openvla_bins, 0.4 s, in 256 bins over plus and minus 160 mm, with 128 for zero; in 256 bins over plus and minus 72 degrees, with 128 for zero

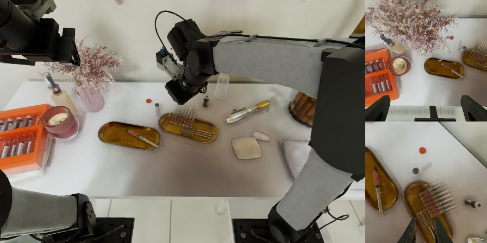R -14 -77 605, -30 23 92, 72 -58 38, 24. L -267 -127 421, -1 18 98, 100 1 1, 92. Camera 573, 1 -62 -78

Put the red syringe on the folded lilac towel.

62 169 137 137 115 116 67 128 128 128 128 128 128 255
